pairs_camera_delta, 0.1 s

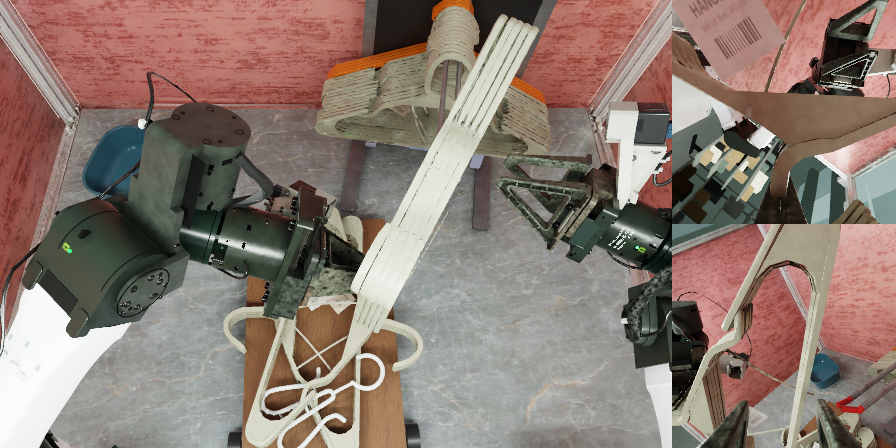R 181 -49 528, -88 -46 16, 39 -48 78, 50. L 36 47 466, 94 28 19, 34 -81 -47, 4. Camera 913, 1 -45 -89

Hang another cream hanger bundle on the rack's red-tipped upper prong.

R: position x=-21 y=-4 z=+36 rotation rx=-5.2 ry=-1.4 rz=+1.5 grip=-1 | L: position x=-1 y=-2 z=-4 rotation rx=+1.5 ry=+0.8 rz=-0.4 grip=-4
